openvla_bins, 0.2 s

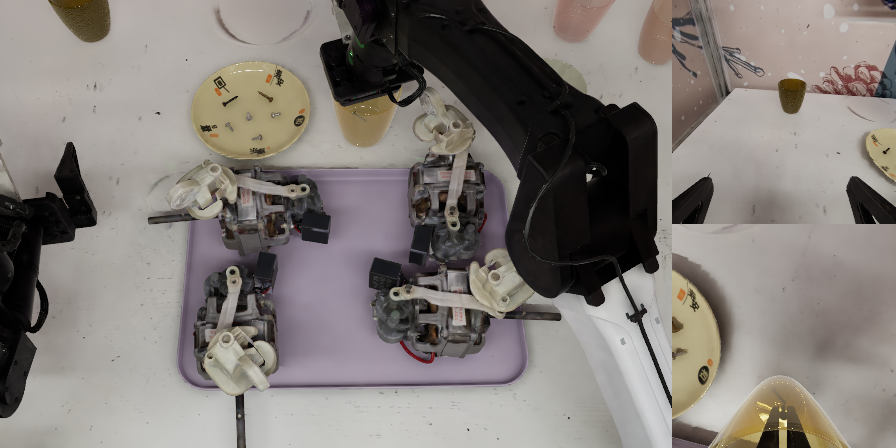R 32 -167 819, -9 13 99, 95 -29 13, 4. L -324 -66 700, -14 -80 58, 99 -13 6, 91. Camera 728, 0 -44 -90

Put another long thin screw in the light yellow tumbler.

128 128 129 128 128 128 1 128 128 128 128 128 128 255
